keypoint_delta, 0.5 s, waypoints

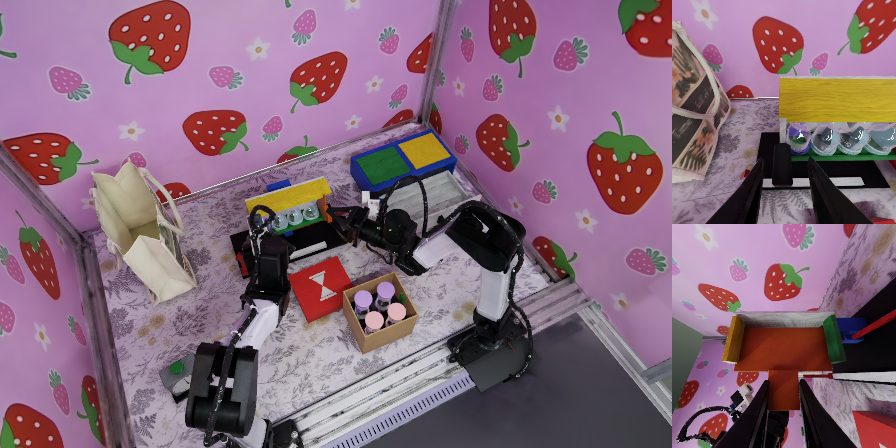R -15 922 644, -89 -2 45, -3 100 0, 29. L -192 917 575, -34 34 88, 93 -1 36, 45. Camera 1096, 0 83 56, 100 1 0

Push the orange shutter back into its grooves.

R495501506501487504502521504 L500501501503500501494500497
